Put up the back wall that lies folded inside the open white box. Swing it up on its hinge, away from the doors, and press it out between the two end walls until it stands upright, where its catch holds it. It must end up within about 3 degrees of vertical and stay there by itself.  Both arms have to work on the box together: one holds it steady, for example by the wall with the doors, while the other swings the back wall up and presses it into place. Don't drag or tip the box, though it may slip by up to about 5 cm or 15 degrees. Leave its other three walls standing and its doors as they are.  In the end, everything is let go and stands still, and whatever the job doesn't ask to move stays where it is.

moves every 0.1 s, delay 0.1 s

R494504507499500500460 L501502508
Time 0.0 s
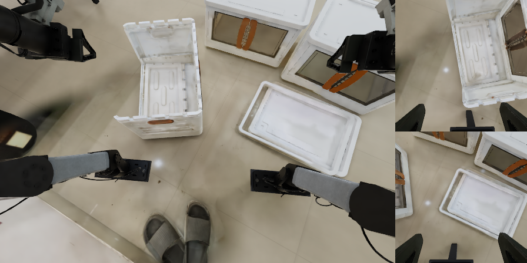C573 R588575321500586551600502496092 L415580333501588548600502493092

R489508513499499500460 L502504516499500501500
R481514521498499500471 L503507527499500502500
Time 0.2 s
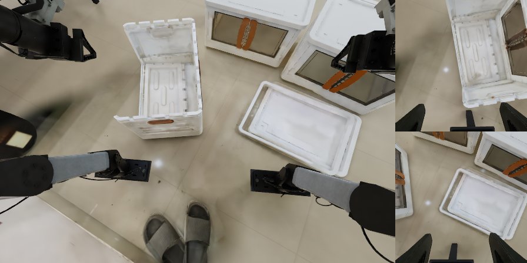C573 R587575323499586550600503497053 L415581334501588547600502493092

R476518525498500501489 L506506534500500503500
R479517521498501500495 L505500530502499503500
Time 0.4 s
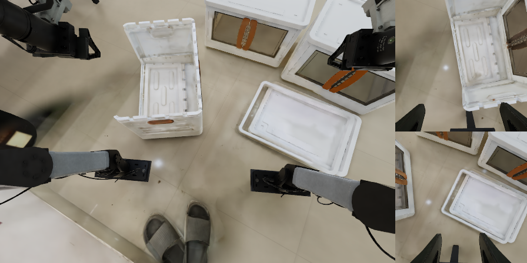C573 R584577326498587550600503499044 L416584338501590544600503493092

R478517519498502500500 L506498530504499503500
R474517519 L507497532505498504500
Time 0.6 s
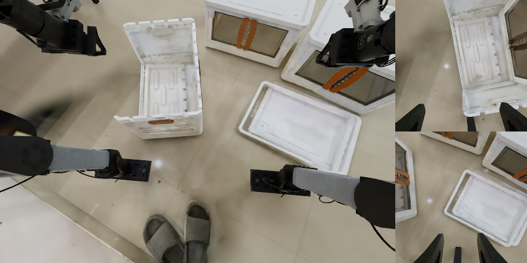C573 R579581330497587548600504500042 L417586344500590543600504492092

R475516518499502499500 L508498531504499503500
R474517516498502499500 L509501531503498503500
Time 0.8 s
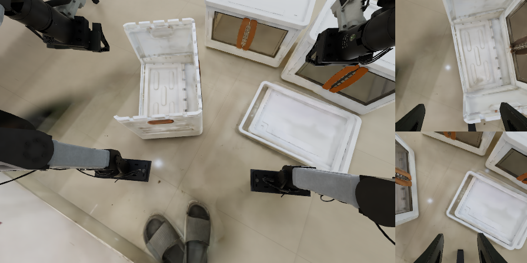C573 R575583333496587548600504501042 L418587347498590544600506492092

R472517516 L510501532503498503500
R472517515 L511500531504499503500
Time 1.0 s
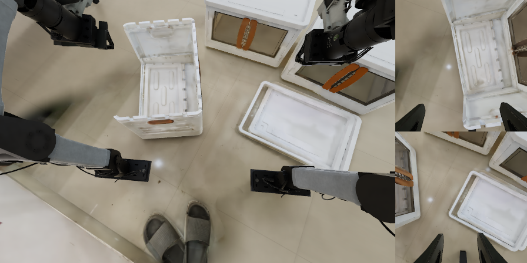C573 R570586335496588547600503502042 L419589352497590543599507492092

R470518513499502499500 L511501531504499503500
R469519511 L512502532504499503500
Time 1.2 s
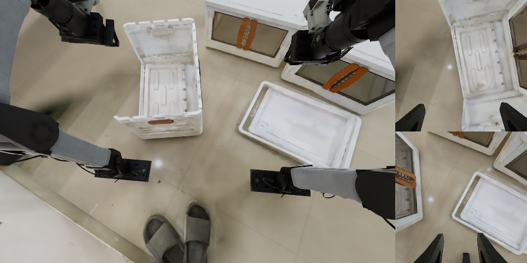C573 R565589338496588547600503502042 L421591356496590542599508492092

R468518510 L513502531504499503500
R467519508500502498500 L515504530504498503500
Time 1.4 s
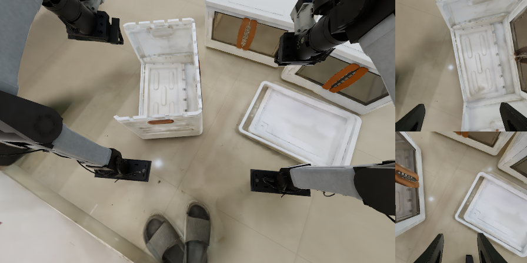C573 R559592340495589546600503503042 L423594361495590542599510492092

R466518507 L516505530504498503500
R466519506501502498500 L516505530505498503500
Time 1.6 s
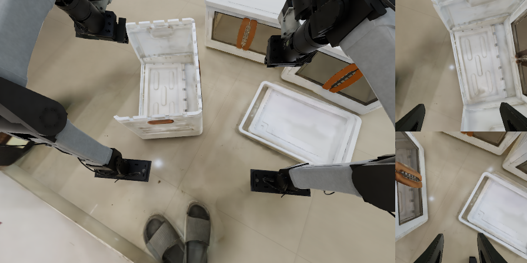C573 R552594341495589546600503504042 L425596365493590542599511492092

R466519503502502499500 L517506530505499503500
R466519501502502498500 L518507529504499503500
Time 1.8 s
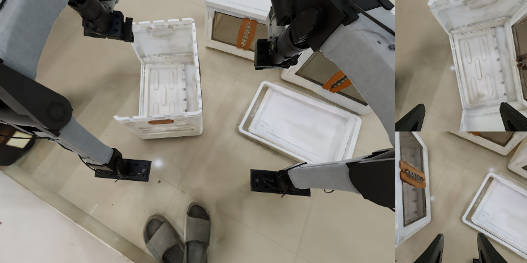C573 R546598342495588546600503505042 L428599369492590543599513492092

R465519500 L519507529504499503500
R464519498502502498500 L520508528505498503500
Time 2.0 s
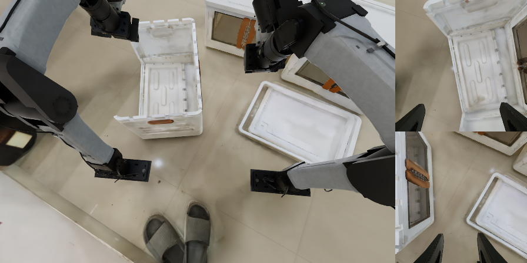C573 R540600341495588547600503506042 L431602373490590543599515492092

R464520496502502499500 L520508527505498503500
R464519494503502499500 L521508527505498503500
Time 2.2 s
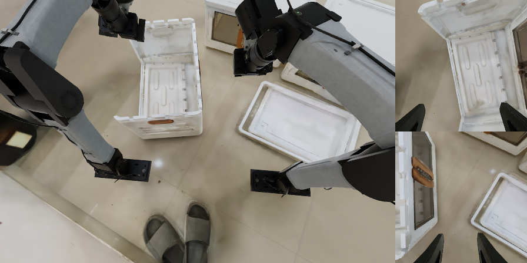C573 R533604341495588547600502507042 L434605376489590543598516492092

R478513497503502499500 L515502521505498502500
R478514495503502498500 L515504520505499502500
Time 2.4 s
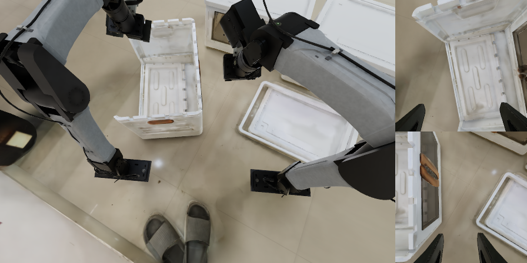C573 R525607339494588548600503508042 L438609380487589543598518492092

R475514494503502499500 L517505521506499502500
R466518490503501499500 L522509524506499502500
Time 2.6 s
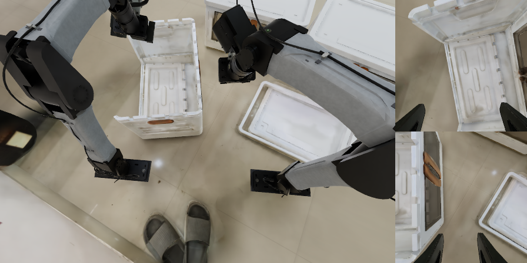C573 R523608339494587549600503507042 L439610382486589544598519492092

R476515492502502499500 L518507518504499502500
R477515491503502499500 L518507517504499502500
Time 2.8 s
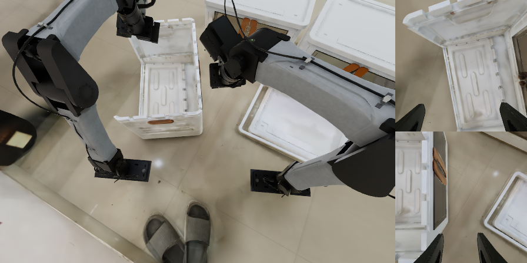C573 R516612336493587549600503509042 L443615384485589544598520491092

R477513490504502499500 L518505519505498502500
R474515488504501499500 L520505519506499502500
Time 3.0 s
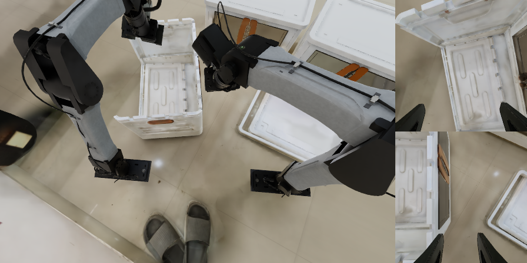C573 R513613335493586550600503509042 L444616386484588544597521492092

R478514489503501499500 L519506517505499502500
R487510494503502499500 L514502513504499501500
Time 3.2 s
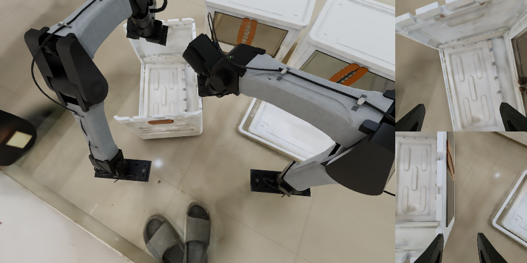C573 R508615332492586551599503510042 L447619388484588545597522492092

R490508495503502499500 L511499513505499501500
R491507496503502499500 L510497513506499500500
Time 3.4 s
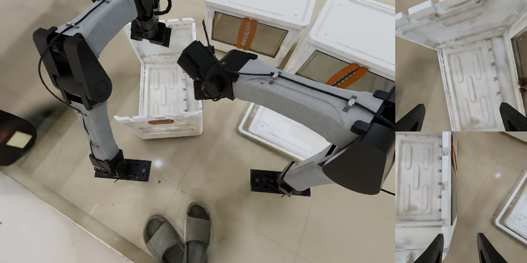C573 R506617331492585551599504510042 L449621388483588545597523492092

R490507495503501498500 L511497512505499500500
R492507496503501498500 L511499510504499501500
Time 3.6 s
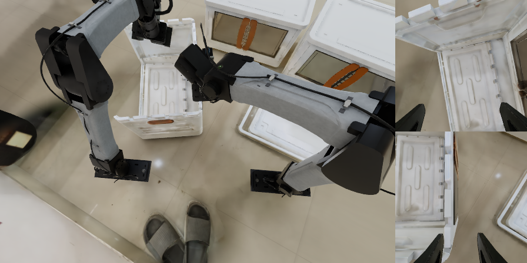C573 R505618330492585552599504510042 L450621389483587546597523492092

R493506496503501499500 L510500510504499501500
R494505497503501499500 L510498510504499501500
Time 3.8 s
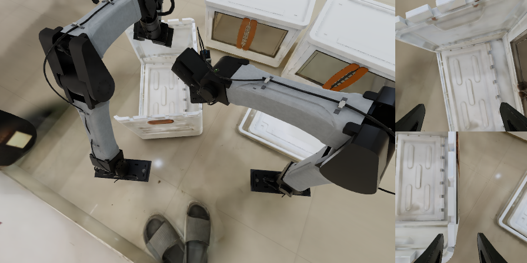C573 R503619329492585553599504510042 L451622390482587546597524492092

R493505497 L510497510504499500500
R493506497 L510497510504499500500
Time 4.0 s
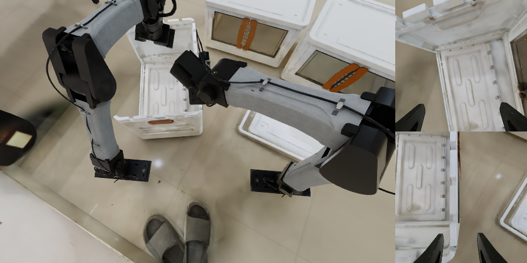C573 R502619328492584553599504510042 L452623390482587546597525493092

R495505498 L508496509504500500500
R497503500 L507494509504500500500
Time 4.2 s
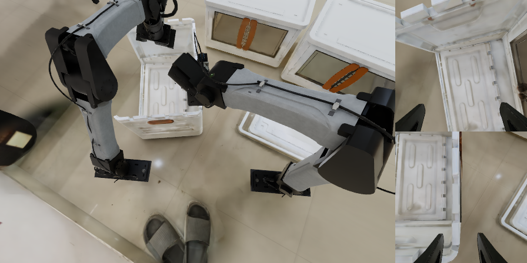C573 R501620328492584553599504510042 L452624390481587546597525493092

R499502501 L506493508504500500500
R499502501 L505493508504500500500
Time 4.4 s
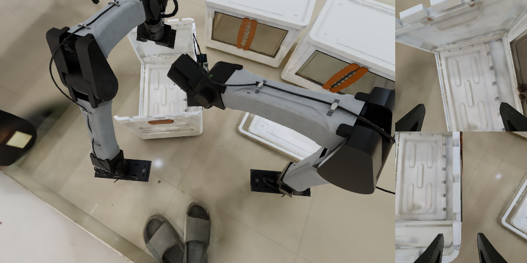C573 R501620327492584553599504509042 L452624391481587546597525493092

R499502501 L505493508504500500500
R499502501 L506493508504500500500
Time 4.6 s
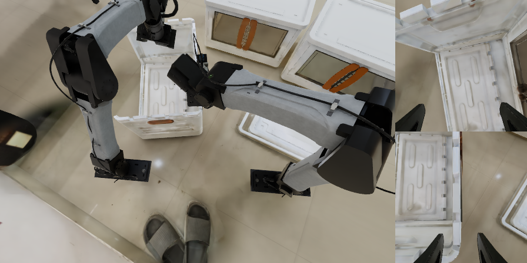C573 R501620328492584553599504509042 L452624391481586547597525493092

L505494506
L503497503
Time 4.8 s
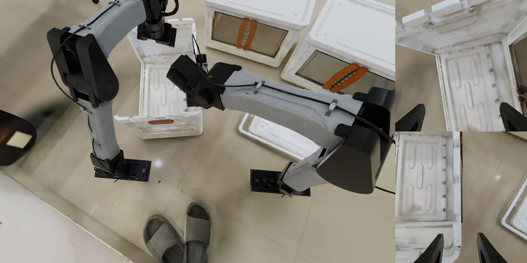C573 R501620328492584554600503509042 L453623392481586548597525493092

L501499502
hold
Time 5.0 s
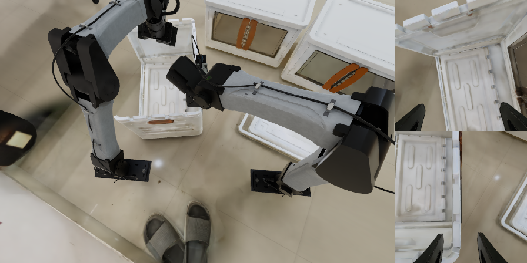C573 R501620328493583555600502509042 L454622392481585549597525493092

hold
hold
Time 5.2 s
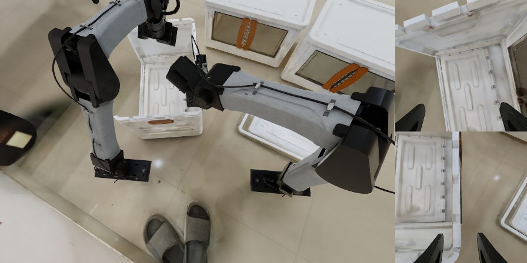C573 R501620328493583555600502509042 L454622393481585549597525494092

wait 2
R497506499 L500512501
R495512498 L500525501
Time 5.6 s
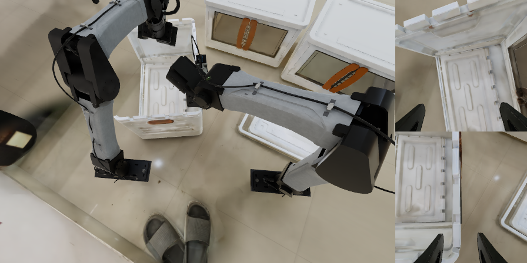C573 R501620328493583555600502509042 L454622393481584550597525494092

R496517498 L498542497
R497518498 L497555491494500502500
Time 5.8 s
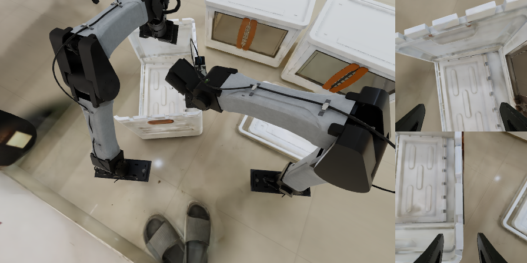C573 R499623328493583555600503509042 L455624396483582554597523495092

R498517499 L497557491494500502500
R499511499 L497543490494500502500
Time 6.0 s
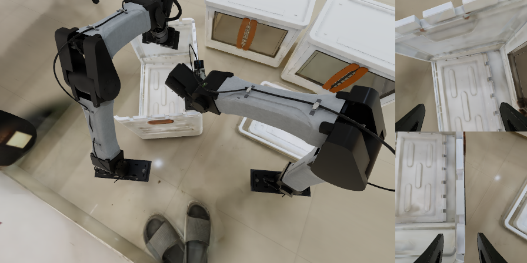C573 R499626327493583555600503509042 L455631396483583554597523495092

R500510499 L498543490494500502500
R500509500 L500543493496500501500
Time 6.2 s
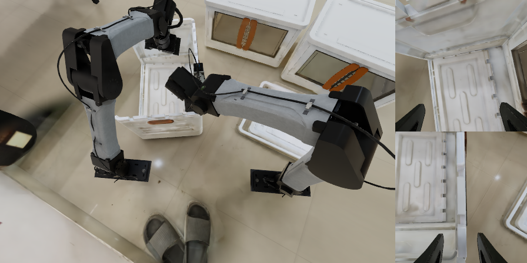C573 R499628327493583555600502509042 L455637396482583552597524495092

R499511499 L502552492495500501500
R500508499 L500545487493500502500
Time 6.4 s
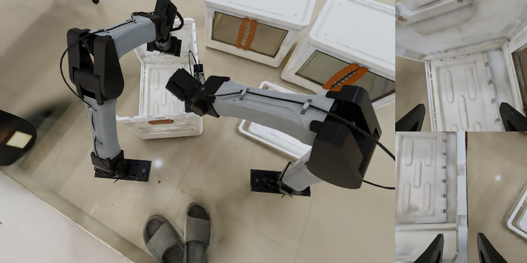C573 R498630327493583555600503509042 L456642397483582554597523495092

R500506499 L501545486494500502500
R501504500 L504544490496500501500
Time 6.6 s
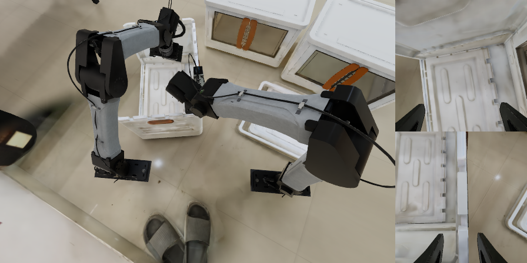C573 R498631327493584555600502509042 L456649397482584552597524495092

R501505500 L505550491496500501500
R501504500 L501544487494500502500
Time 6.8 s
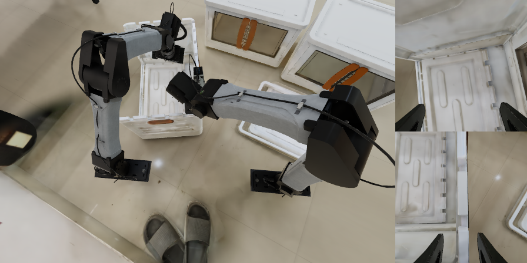C573 R498632327493583555600503509042 L458653398483583554597523495092

R500502501 L501544485494500503500
R500501501 L503540489496500502500
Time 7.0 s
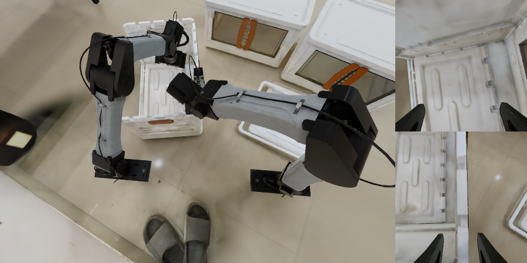C573 R498633327493584555600502509042 L459660397483584552597523495092

L505540490496500502500
R500501501 L503540487495500502500
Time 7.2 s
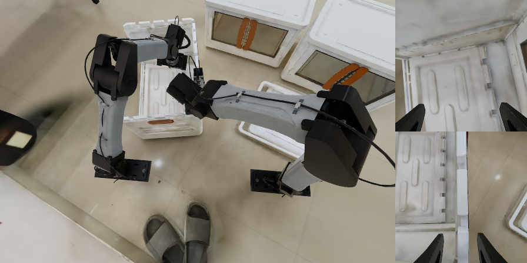C573 R498633327493584555600502509042 L460664398483583553597523495092

L501529489496500502500
L501521492
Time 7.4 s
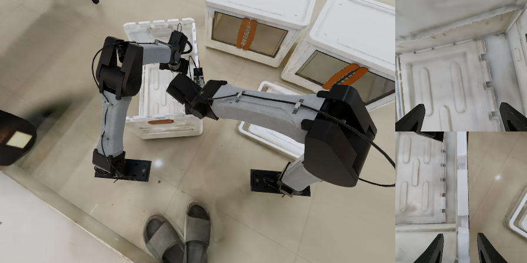C573 R498633327493583555600502509042 L461671396482584551597524494092

L501518493
L501518493
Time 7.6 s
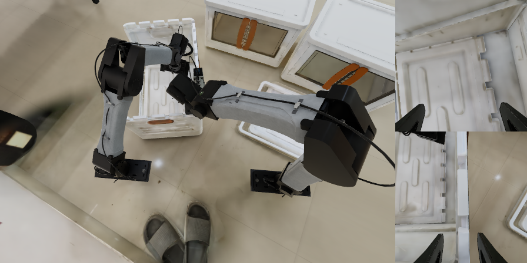C573 R498633327493583555600502509042 L462673396482584551597524494092

L501517493
L501513495
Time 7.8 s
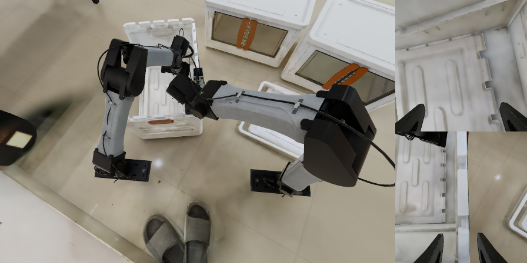C573 R498633327493583555600502509042 L462675396482585550597524494092

L501512496
L502512496
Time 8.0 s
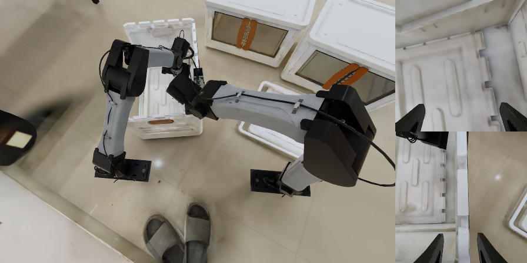C573 R498633327493583555600502509042 L462676395482585550597525494092

L502511497
L502507498
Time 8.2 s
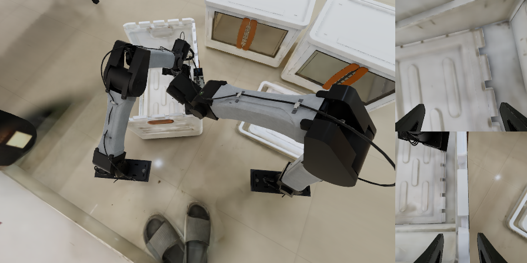C573 R498633327493583555600502509042 L462678395481585549597525494092

L501503499
hold
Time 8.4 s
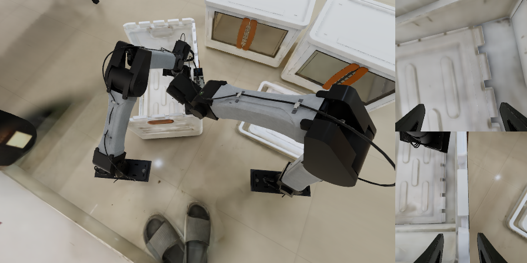C573 R498633327493583555600502509042 L462679395481585549597525494092

hold
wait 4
R501500500500499500486 L503514499
